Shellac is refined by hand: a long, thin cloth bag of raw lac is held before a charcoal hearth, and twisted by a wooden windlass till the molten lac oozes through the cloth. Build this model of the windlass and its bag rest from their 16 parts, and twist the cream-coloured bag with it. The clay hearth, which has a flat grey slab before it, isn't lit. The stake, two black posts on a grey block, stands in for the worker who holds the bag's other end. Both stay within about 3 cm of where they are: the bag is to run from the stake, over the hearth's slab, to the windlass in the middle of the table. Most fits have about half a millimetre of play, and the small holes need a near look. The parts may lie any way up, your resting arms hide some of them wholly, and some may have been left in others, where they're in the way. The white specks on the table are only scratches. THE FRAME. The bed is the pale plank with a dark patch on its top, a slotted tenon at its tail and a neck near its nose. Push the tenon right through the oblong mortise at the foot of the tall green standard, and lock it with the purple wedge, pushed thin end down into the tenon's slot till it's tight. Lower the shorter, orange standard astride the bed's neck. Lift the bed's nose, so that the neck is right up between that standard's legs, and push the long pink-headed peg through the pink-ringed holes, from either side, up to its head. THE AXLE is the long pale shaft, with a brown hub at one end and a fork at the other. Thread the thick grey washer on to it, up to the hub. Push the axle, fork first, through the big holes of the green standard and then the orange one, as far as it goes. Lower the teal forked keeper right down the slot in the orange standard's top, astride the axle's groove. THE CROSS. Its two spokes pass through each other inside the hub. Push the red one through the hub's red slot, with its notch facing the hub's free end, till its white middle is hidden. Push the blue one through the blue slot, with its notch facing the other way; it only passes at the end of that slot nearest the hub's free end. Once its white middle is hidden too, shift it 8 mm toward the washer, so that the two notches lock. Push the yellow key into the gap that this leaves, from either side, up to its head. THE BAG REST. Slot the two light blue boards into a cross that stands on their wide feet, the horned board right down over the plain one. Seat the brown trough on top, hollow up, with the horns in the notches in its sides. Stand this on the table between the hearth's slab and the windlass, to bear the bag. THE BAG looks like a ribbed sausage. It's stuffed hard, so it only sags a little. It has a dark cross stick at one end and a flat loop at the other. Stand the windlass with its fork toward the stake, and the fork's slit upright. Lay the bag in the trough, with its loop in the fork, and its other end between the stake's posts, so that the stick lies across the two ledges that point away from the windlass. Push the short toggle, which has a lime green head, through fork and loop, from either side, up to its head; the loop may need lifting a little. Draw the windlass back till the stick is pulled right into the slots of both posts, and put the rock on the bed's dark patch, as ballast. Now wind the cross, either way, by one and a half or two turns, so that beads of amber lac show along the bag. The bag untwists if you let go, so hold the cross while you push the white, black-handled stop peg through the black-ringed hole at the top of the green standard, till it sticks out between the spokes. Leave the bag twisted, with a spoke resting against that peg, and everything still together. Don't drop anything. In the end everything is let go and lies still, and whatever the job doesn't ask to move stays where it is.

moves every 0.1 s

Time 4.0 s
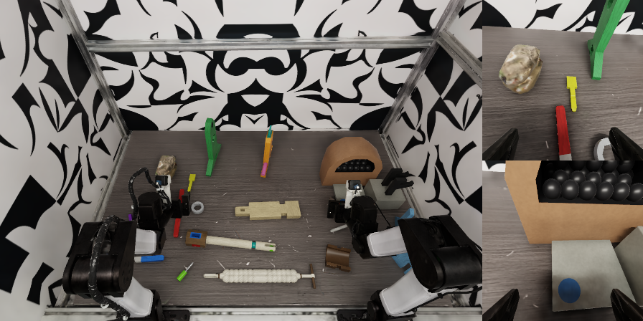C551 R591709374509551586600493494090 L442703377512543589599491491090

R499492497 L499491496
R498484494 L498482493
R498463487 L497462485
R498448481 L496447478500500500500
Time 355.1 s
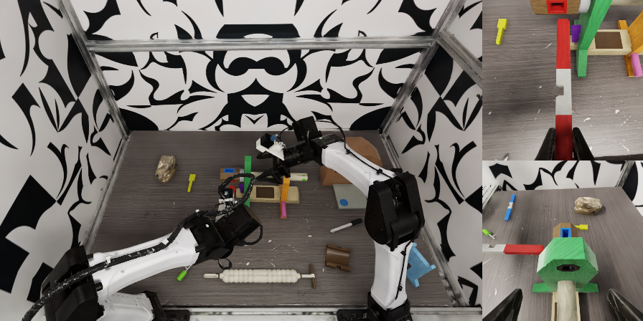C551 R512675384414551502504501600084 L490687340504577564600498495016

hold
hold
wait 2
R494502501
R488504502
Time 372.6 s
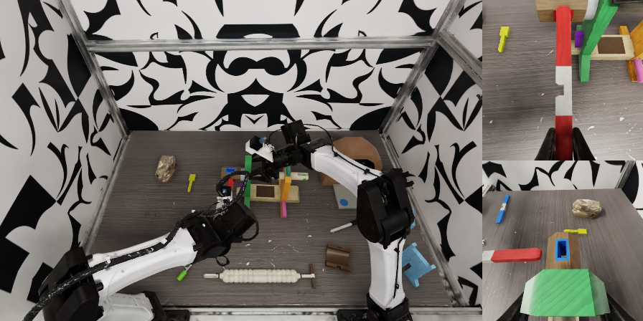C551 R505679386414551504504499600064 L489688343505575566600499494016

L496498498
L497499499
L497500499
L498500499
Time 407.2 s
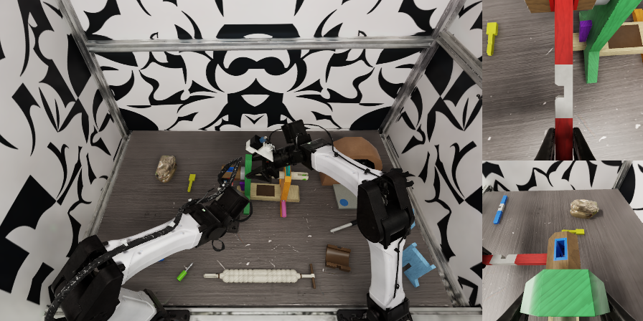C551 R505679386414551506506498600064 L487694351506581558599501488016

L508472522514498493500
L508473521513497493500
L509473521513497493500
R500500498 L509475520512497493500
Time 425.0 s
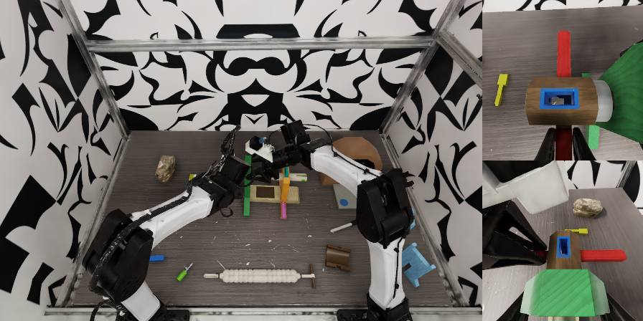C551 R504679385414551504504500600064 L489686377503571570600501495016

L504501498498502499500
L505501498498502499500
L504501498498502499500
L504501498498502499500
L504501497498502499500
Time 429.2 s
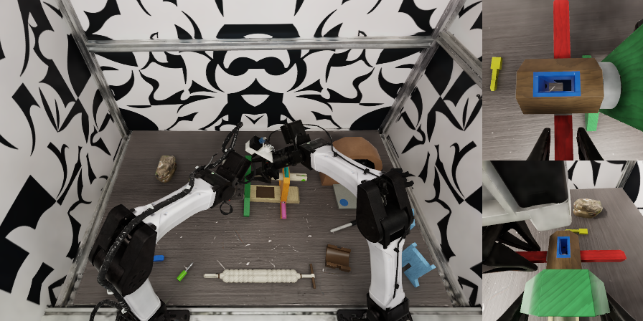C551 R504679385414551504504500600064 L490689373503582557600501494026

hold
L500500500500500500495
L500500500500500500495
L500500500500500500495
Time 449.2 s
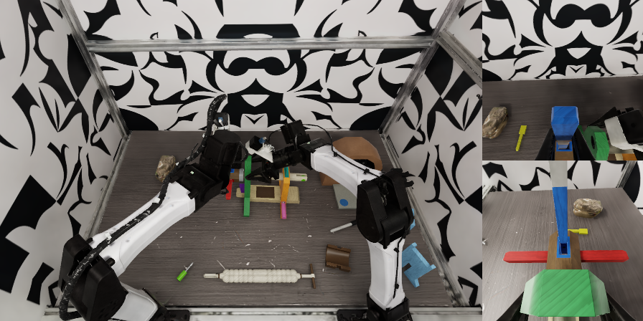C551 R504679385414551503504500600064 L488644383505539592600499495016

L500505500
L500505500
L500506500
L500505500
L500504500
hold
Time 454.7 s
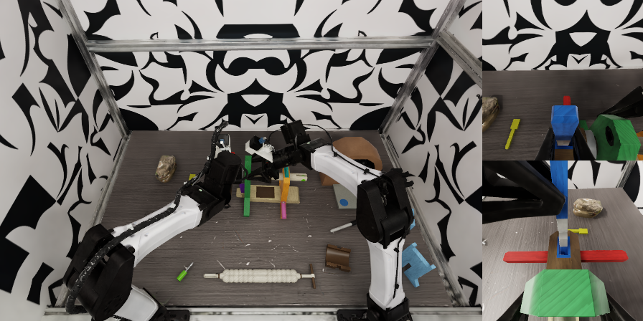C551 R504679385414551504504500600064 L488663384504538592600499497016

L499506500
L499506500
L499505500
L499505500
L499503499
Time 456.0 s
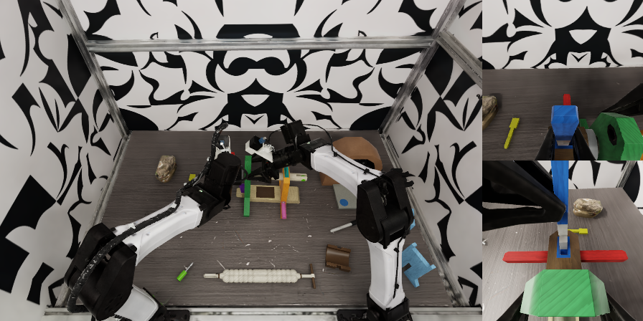C551 R504679385414551504504500600064 L488665384504539592600499496016

L500515500
L500514500
L499512500500501500500
L499512500
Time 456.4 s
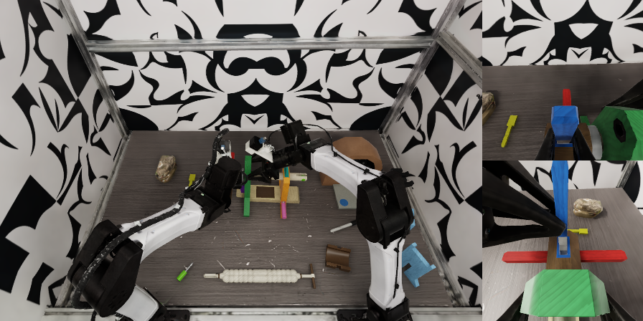C551 R504679385414551503504500600064 L488670384504540592600499496016

L499512500
L500512500
L500509500
L500508500
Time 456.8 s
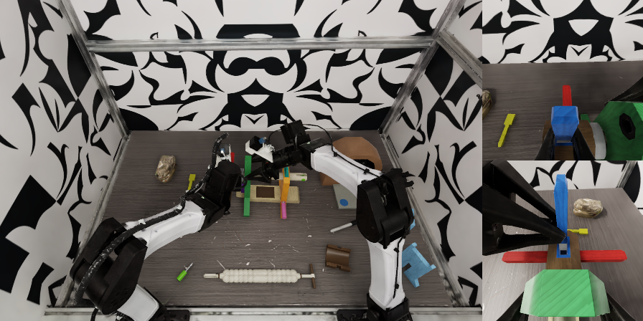C551 R504679385414551503504500600064 L488673384505540592600498495016

L500508500
L500508500
L500507500
L499505500
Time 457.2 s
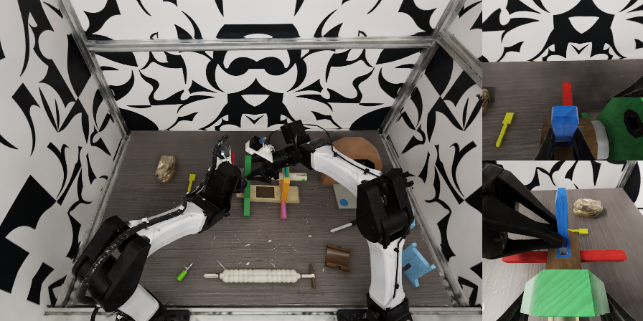C551 R504679385414551503504500600064 L488676384505540592600499495016

L499504500
L500503500
L499503500
hold
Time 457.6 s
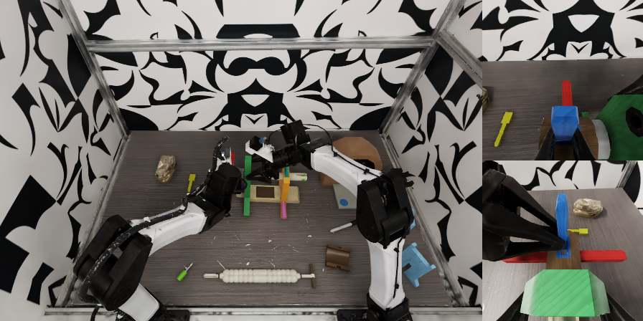C551 R504679385414551503504500600064 L488677384505540592600499495016

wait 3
L501499499
L502499499
L503499499
L503498499
L503498499
L503497499
L504497499
L505496499500500500500
L505496499
L506496499
L507496499
L508496499500501499500
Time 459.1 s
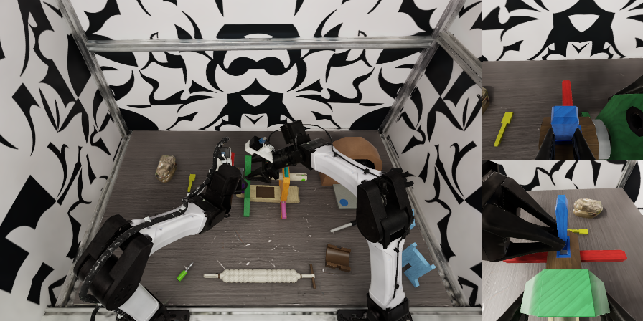C551 R504679385414551503504500600064 L488677384505540592600499495016

L509496499
L510496499
L510496499
L510495499
L510496499
L510496499
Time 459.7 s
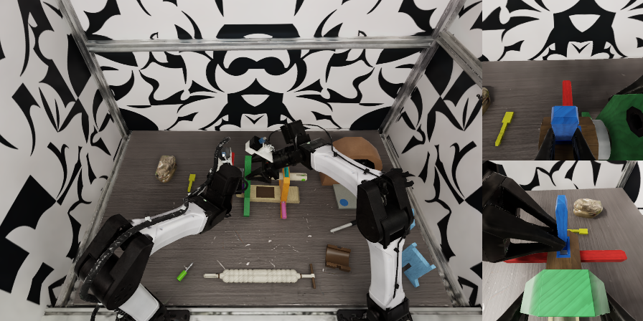C551 R504679385414551503504500600064 L488677384504540592600500496016

L509496499
L508496499
L507496500
L506496500
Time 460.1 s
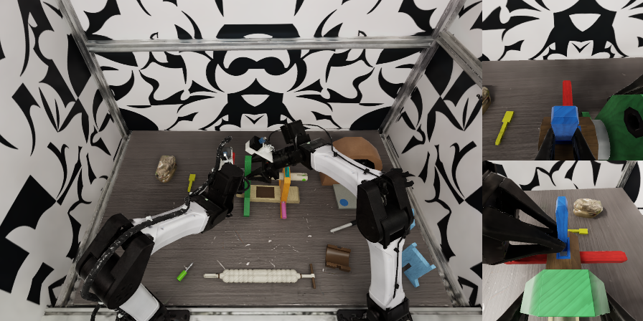C551 R504679385414551503504500600064 L489677384503540591600500496016

L505496500
L504496500
L504496500
L504497500
L503497500
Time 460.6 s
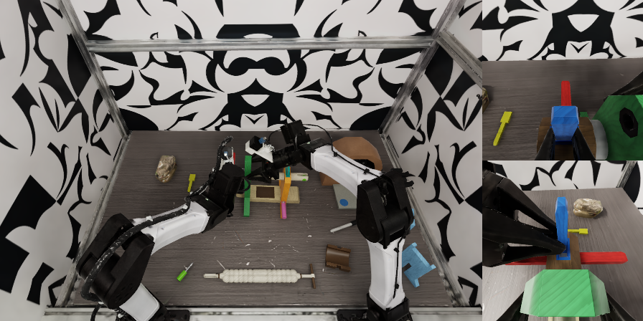C551 R504679385414551503504500600064 L490676384504540591600499496016

L502497500
L502498500
L502498500
L501498500
L501498500
L501498500
L501498500
L500498500
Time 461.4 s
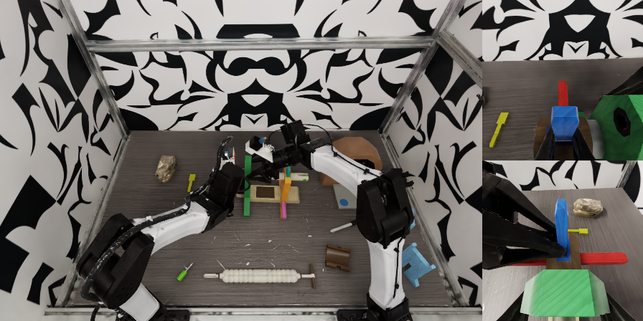C551 R504679385414551503504500600064 L491676384506540591600498494016

L497499500
L497499500
L497499500
L497499500501499501528
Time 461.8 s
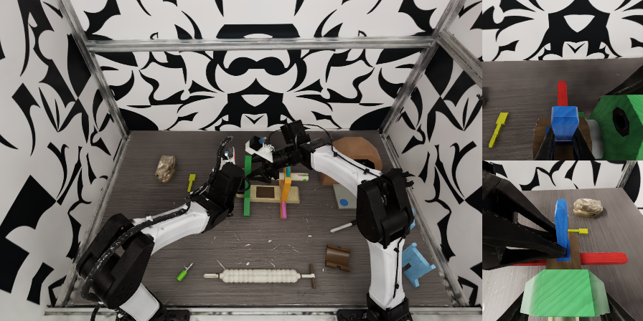C551 R504679385414551503504500600064 L491676384507540591600498493022

L497499500501499501528
L495499501501498501516
L491499503501497501500
L491499503501497501500
L493499502501497501500
L493495494
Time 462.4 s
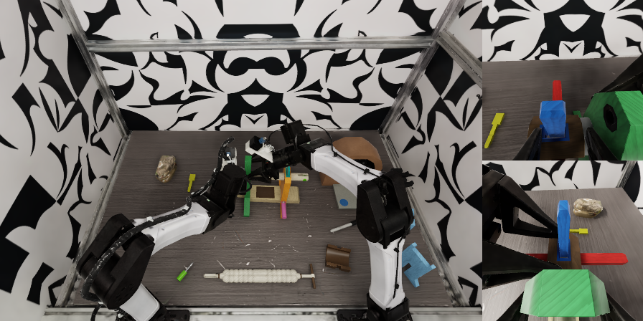C551 R504679385414551503504500600064 L493676383509540591600497492043

L493493487
L495494486
L496497485
L498503484497499502500
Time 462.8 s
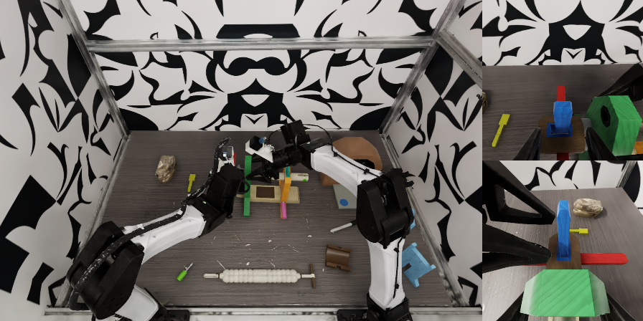C551 R504679385414551503504500600064 L491671381508537593600496493043

L497507484496499502500
L497506485496499502500
L497506487497499502500
L497506487497499502500
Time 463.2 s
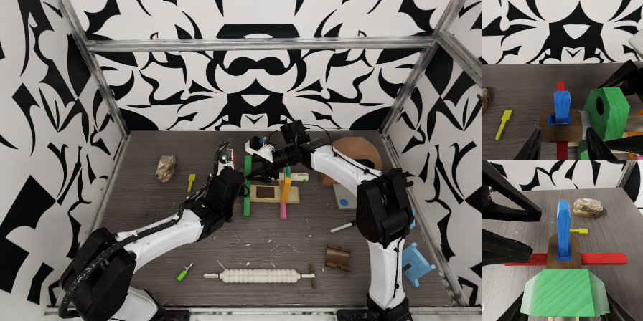C551 R504679385414551503504500600064 L491670377508537593600496493043

L497507487496499503500
L497506488496499502500
L498507491497499502500
L498508493497500502500
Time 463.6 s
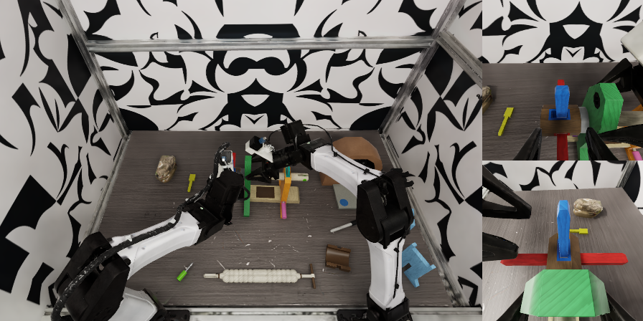C551 R504679385414551503504500600064 L491669375507537593600496494043

L498510495497500503500
L498510496497500502500
L498508496497500502500
L499508496497500502500
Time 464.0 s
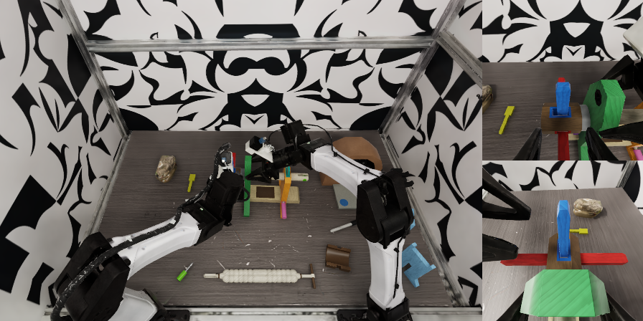C551 R504679385414551503504500600064 L490670374507538592600497494043

L499507497497500502500
L500505497
L500503498
hold
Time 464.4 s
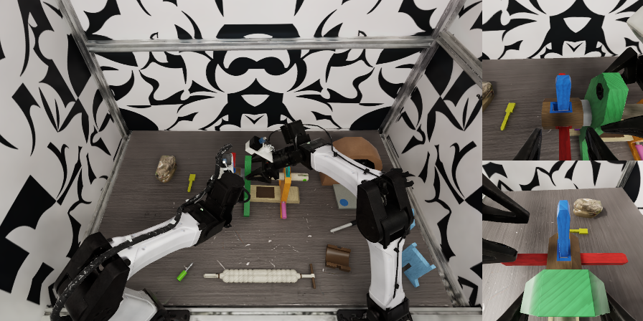C551 R504679385414551503504500600064 L490672374507540591600498493043

hold
hold
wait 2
L495499492
L490499483
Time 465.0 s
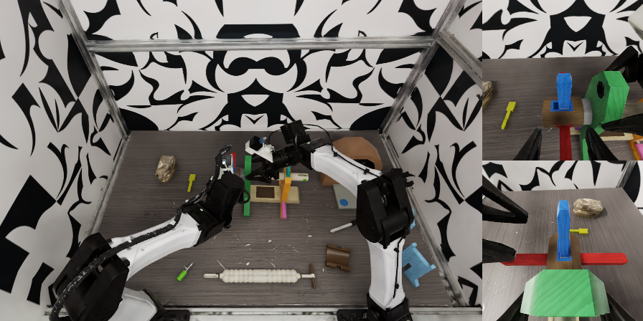C551 R504679385414551503504500600064 L489672372507540591600498493043

L479504476498499500500
L471508475496499500500
L470512478494499501500
L472521493489500502500
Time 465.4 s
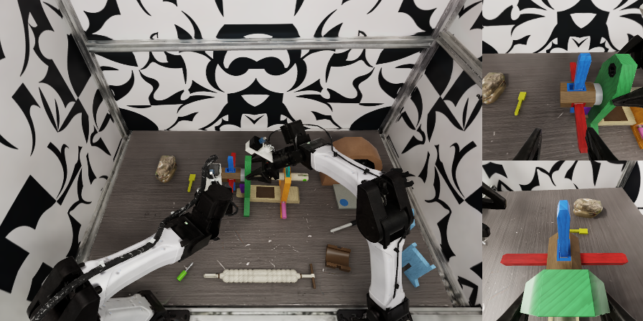C551 R504679385414551503504500600064 L482672364506542591600497494043

L473529509485501502500
L475535517482502502500
L480537520480504502495
L485533521480507501495
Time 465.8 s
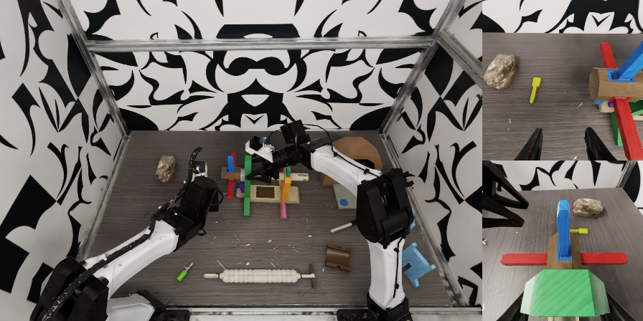C551 R504679385414551503504500600064 L470682369501557582600499500040

L487526523482507500500
L486526523483507500495
L486528522482508500495
L486529521482507500500
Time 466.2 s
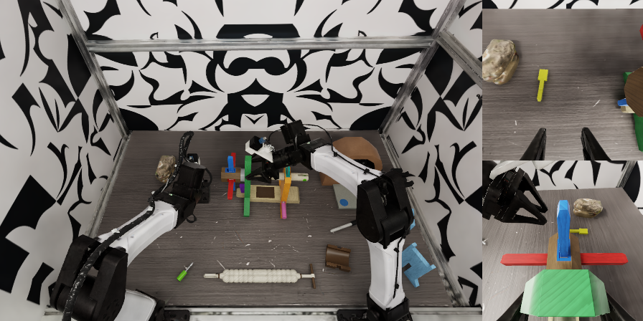C551 R504679385414551503504500600064 L462691376501570571600500499034

L484529522482507500500
L484528521483507500500
L484527520483507499500
L490521513487506499500
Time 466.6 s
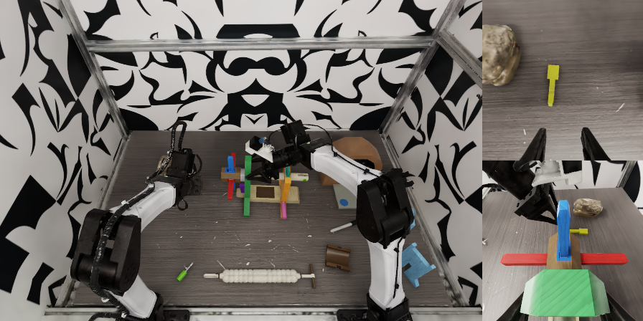C551 R504679385414551503504500600064 L455699383500581559600501498034

L493518510489506499500
L494516508490505499500
L492516510490504499500
L491515510491503499500
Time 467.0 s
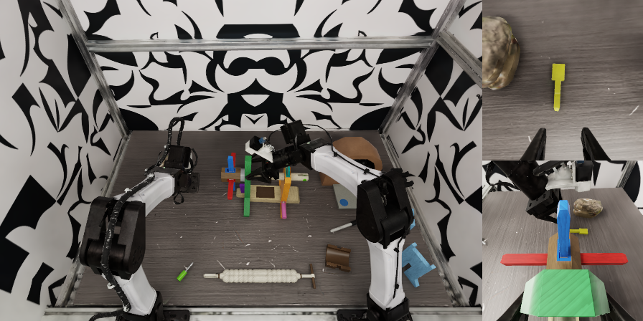C551 R504679385414551503504500600064 L452703386501586552600501496034

L494514507492503499500
L496512506493504499500
L496511506494503498500
L495511506494503498500
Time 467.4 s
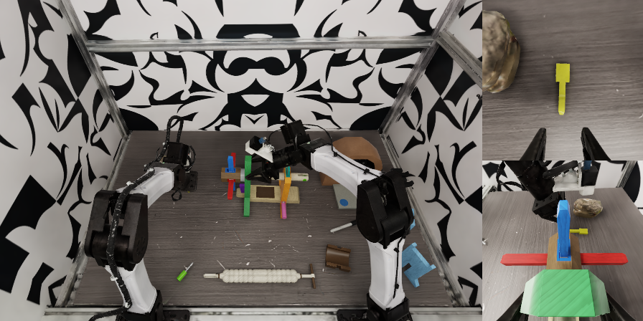C551 R504679385414551503504500600064 L450705388501588547600501495034

L495511506494502498500
L496511506494503498500
L498509504495503498500
L499507502496502498500
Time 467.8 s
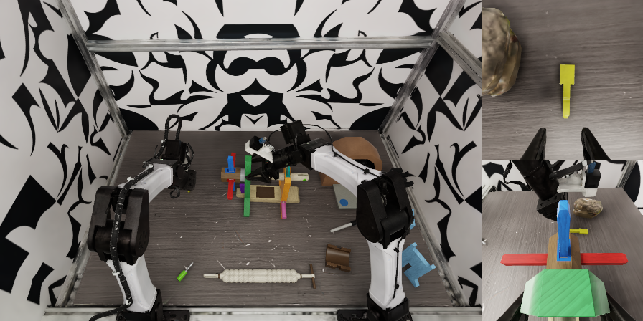C551 R504679385414551503504500600064 L449706389501590544600501495034

L500506501497502498500
L501505502498502498500
L501505503498502498500
L501505503498502498500
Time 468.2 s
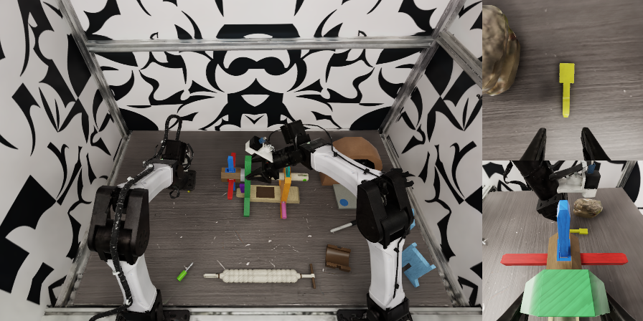C551 R504679385414551503504500600064 L449707389502590544600501494034

L500505503
L500504501
hold
hold
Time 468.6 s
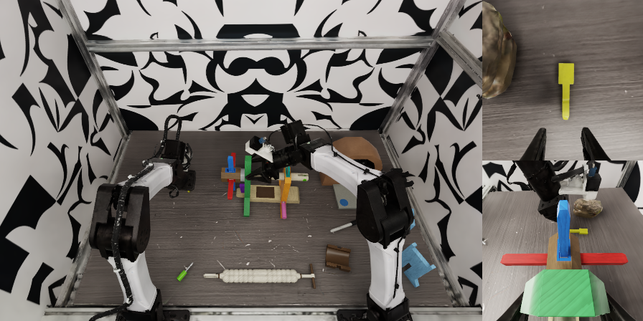C551 R504679385414551503504500600064 L449708389504591542600499493034

hold
hold
hold
L502505503
L504511505
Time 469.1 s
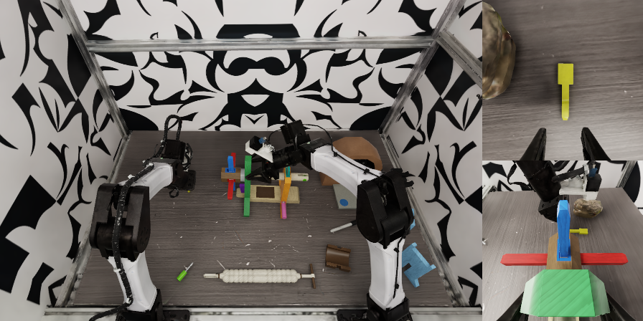C551 R504679385414551503504500600064 L449709389504591542600499493034

L505517508500501500500
L505518511
L504515513
L505510514504500500500
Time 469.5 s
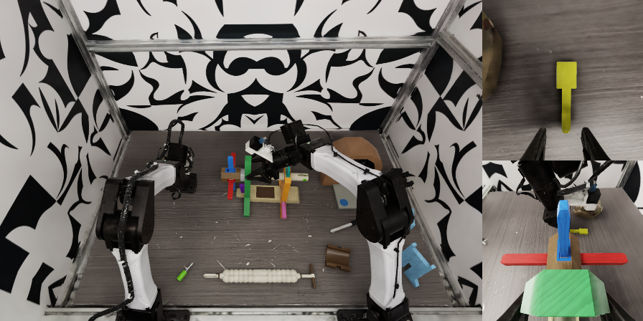C551 R504679385414551503504500600064 L449716391503592539600499493034

L505506513505500500500
L504504512505500500500
L504504511504500500500
L503505510503500500500
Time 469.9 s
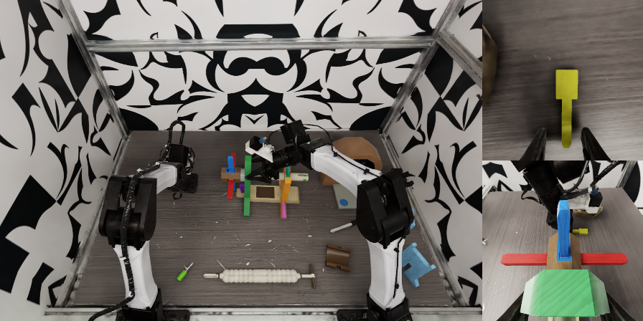C551 R504679385414551503504500600064 L449718393503591540600499493034

L504506509
L504505508
L503502507
L503500506
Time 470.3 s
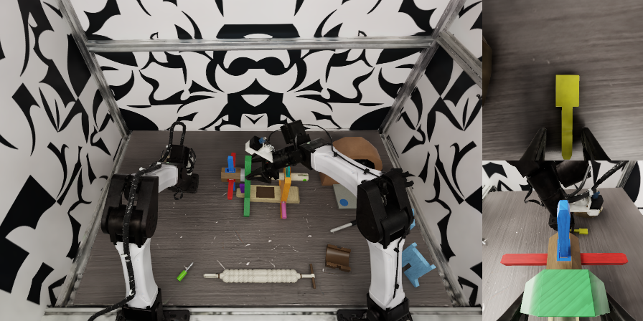C551 R504679385414551503504500600064 L449720394503591541600500492034

L503500504
L503500504
L503500503
L503500503
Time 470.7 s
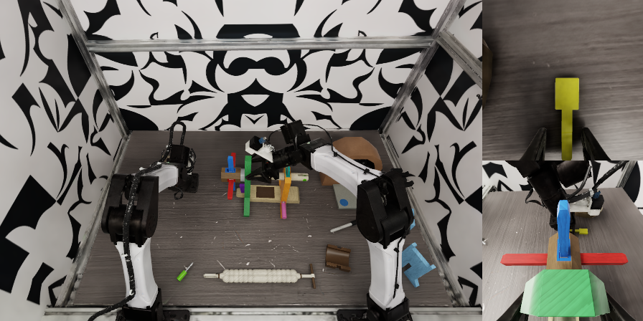C551 R504679385414551503504500600064 L450720395504591542600500492034

L503500502
hold
hold
hold
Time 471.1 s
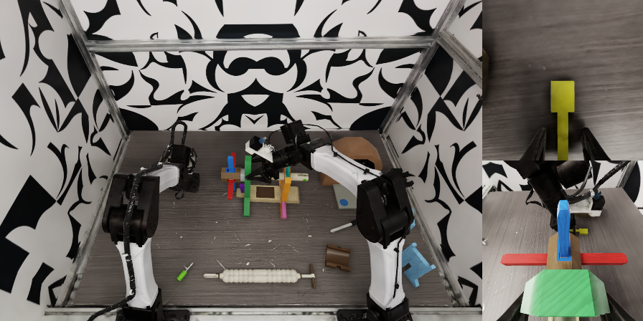C551 R504679385414551503504500600064 L450720395504590542600500492034

hold
L499500499500500500466
L499500499500500500466
L500500499500500500487
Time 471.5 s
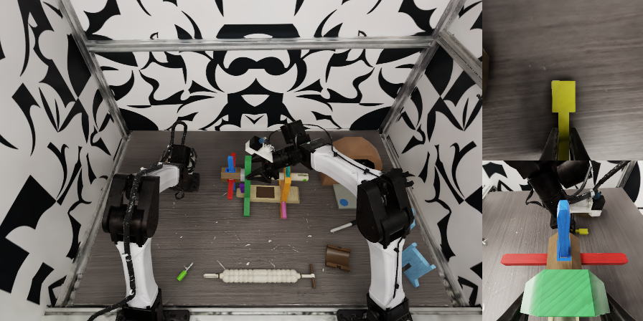C551 R504679385414551503504500600064 L450720395504590542600499492010

L500500499500500500491
L500501499500500500491
L499501499500500500491
hold
hold
L499501498
L499501498
L499501498
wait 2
L500492499
L500483498
L498473484499504500491
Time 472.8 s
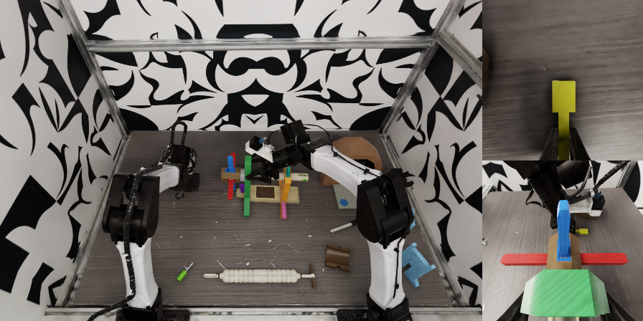C551 R504679385414551503504500600064 L450719395504591542600499492010

L496464471499507500491
L496468460501511500491
L498478455501513500491
L498493454500514500491
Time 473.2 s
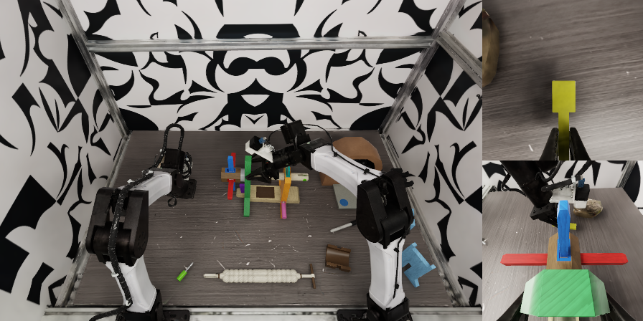C551 R504679385414551503504500600064 L450713382507591541599500483010

L500497468500512500491
L500495472502512499491
L500491472504513499491
L500492464504514499491
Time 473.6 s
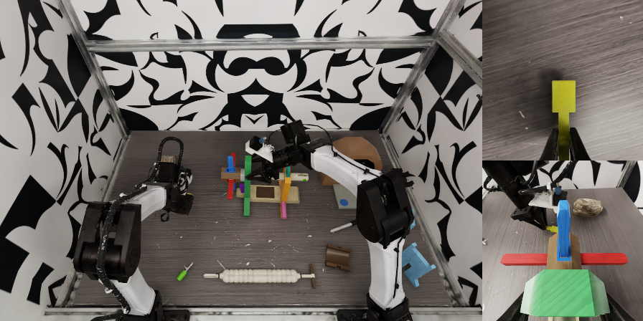C551 R504679385414551503504500600064 L449715369511592537596499473010

L501490475504512499491
L502492476504513499491
L502493475504513499491
L501496469503512499491
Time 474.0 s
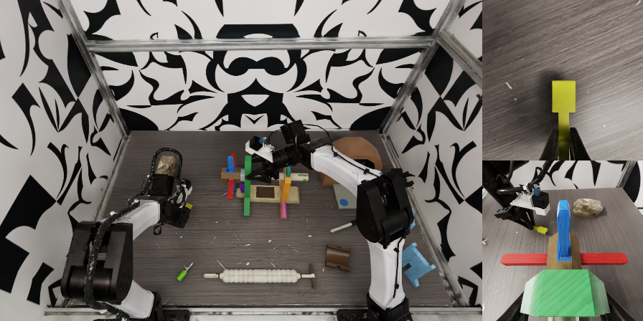C551 R504679385414551503504500600064 L449715358515592537593500463010

L502494474503511499491
L502494483503509498491
L502498487502508498491
L502501488501507498491
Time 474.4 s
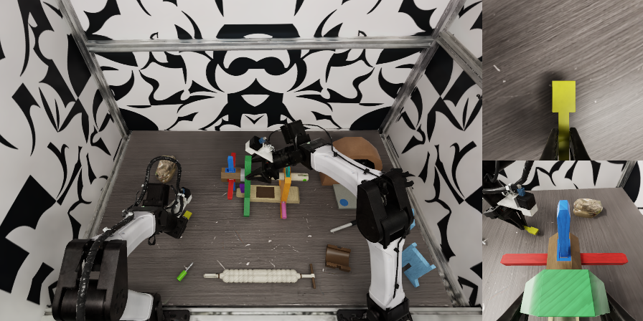C551 R504679385414551503504500600064 L448716352518591537590500456010

L502502490501506499491
L502500493502505499491
L502499496503504499491
L502498498503504498491
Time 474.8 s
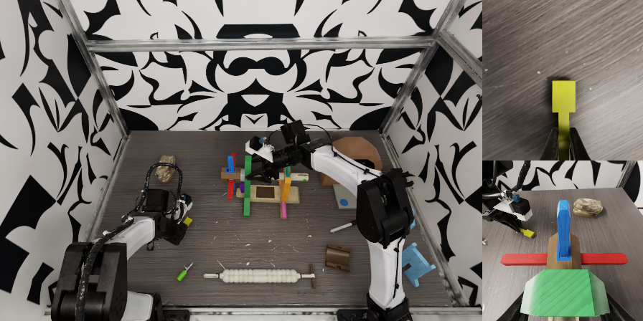C551 R504679385414551503504500600064 L449718348519592534588500453010

L502499498503504498491
L502498499503503498491
L502496500503503498491
L502494502503502498491
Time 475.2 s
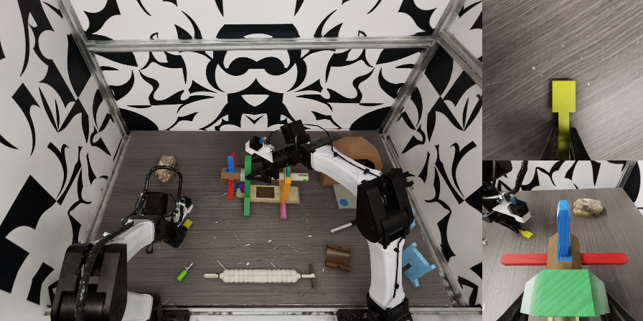C551 R504679385414551503504500600064 L449719346520592535587500451010

L502494502503502498491
L502494502503501498491
L502494503503501498491
L501495503
